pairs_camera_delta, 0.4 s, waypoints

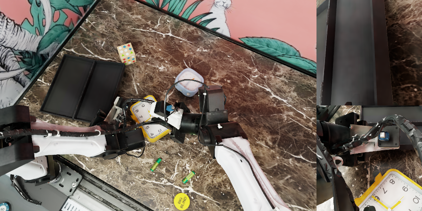R -7 45 636, -86 -3 52, 24 -91 34, 0. L -187 33 751, -29 -50 82, 76 40 51, 37. Camera 753, 0 -33 -94

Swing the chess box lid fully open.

R: position x=+2 y=-3 z=-1 rotation rx=+0.5 ry=+0.8 rz=+0.2 | L: position x=-2 y=+0 z=+0 rotation rx=+0.0 ry=-0.4 rz=-0.1 grip=-1
